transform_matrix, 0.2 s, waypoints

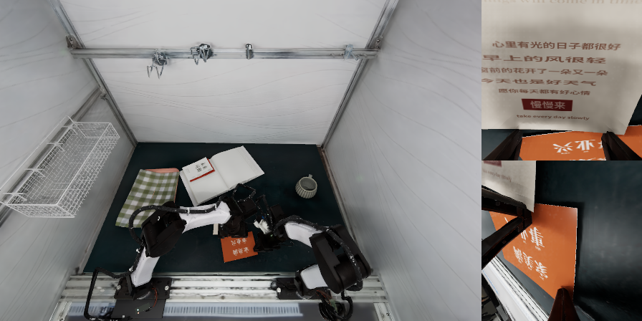R 142 -129 13, -17 61 -78, 16 -76 -63, 0. L 199 -31 14, -4 0 -100, 3 -100 0, 79. Camera -106 -63 915, 63 0 -78, 0 -100 0
right matrix: 0.974 0.157 -0.166 0.142 0.226 -0.761 0.608 -0.129 -0.031 -0.630 -0.776 0.013; gripper: 0.000
left matrix: 0.999 0.028 -0.039 0.199 0.028 -1.000 -0.001 -0.031 -0.039 0.000 -0.999 0.014; gripper: 0.079

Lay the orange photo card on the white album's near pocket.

right matrix: 0.974 0.160 -0.158 0.144 0.223 -0.777 0.588 -0.132 -0.029 -0.608 -0.793 0.009
left matrix: 0.996 0.087 -0.013 0.215 0.087 -0.996 0.008 -0.032 -0.013 -0.010 -1.000 0.011; gripper: 0.080
